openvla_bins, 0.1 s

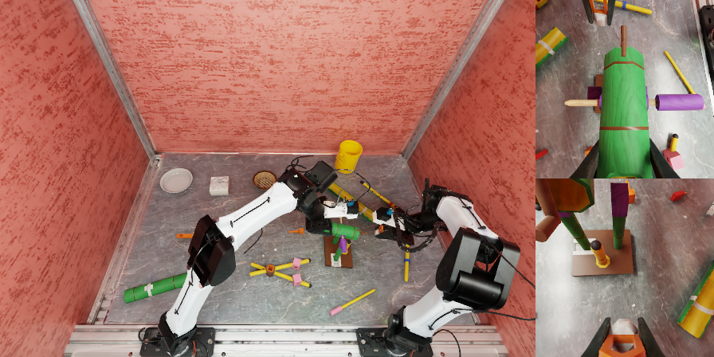R 360 173 853, -62 36 69, 15 -82 56, 21. L 181 148 794, 52 60 61, -9 75 -66, 38. Camera 883, 1 -63 -77

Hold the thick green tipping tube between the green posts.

126 129 126 126 124 128 0 128 129 130 128 128 128 0
